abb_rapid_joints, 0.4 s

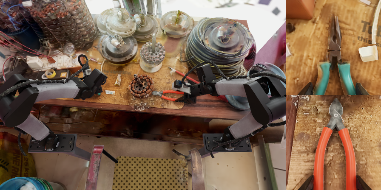R joints 23 93 33 -5 -37 -51, 234 -191 17, 8 69 -72, 99 -13 -2, 54. L joints -43 96 43 -17 -29 -51, 289 243 20, 55 15 -82, 23 -97 -2, 57. Camera -149 -19 909, 40 0 -92, 0 -100 -1
T_ROB_R: MoveAbsJ [23.0,93.1,32.9,-4.6,-37.0,-50.7], vmax, fine, tool0;
T_ROB_R: g_MoveTo 54.2;
T_ROB_L: MoveAbsJ [-42.6,96.1,42.9,-16.6,-28.9,-50.6], vmax, fine, tool0;
T_ROB_L: g_MoveTo 57.3;

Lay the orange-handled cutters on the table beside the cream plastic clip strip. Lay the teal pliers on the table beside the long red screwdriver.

T_ROB_R: MoveAbsJ [15.0,85.4,31.5,-16.6,-40.6,-60.7], vmax, fine, tool0;
T_ROB_R: g_MoveTo 12.9;
T_ROB_L: MoveAbsJ [-41.6,84.7,43.5,-27.5,-27.2,-47.5], vmax, fine, tool0;
T_ROB_L: g_MoveTo 16.9;
